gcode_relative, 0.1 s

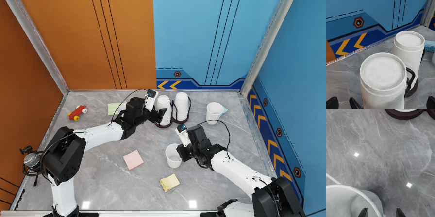R 282 -141 95, 49 39 -78, 50 -86 -11, 31. L 469 -30 182, 77 -55 -33, -58 -81 0, 92. Camera -129 -60 878, 64 0 -77, 0 -100 0

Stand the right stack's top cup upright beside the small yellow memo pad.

T1 G91 G1 X-0.7 Y-0.8 Z10.1 A-0.1 B0.2 C0.0 S32.0
T2 G91 G1 X8.8 Y-6.6 Z-3.9 A0.0 B0.0 C0.0 S93.3
